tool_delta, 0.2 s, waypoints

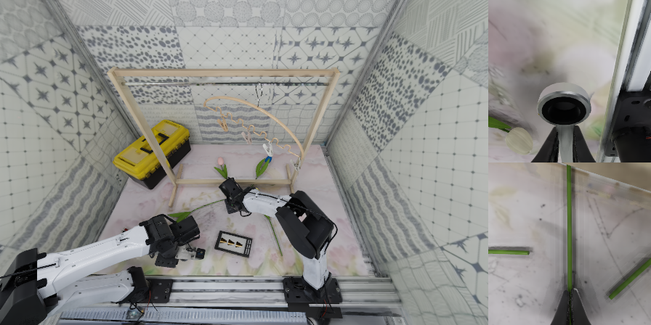R -39 779 371, -15 91 38, 95 2 32, 3. L -262 731 145, -17 99 1, -9 0 -100, 16. Camera 794, 0 78 63, 100 0 0

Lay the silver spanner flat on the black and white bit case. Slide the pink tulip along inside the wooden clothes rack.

R555478525484499532497 L497502497499499499484
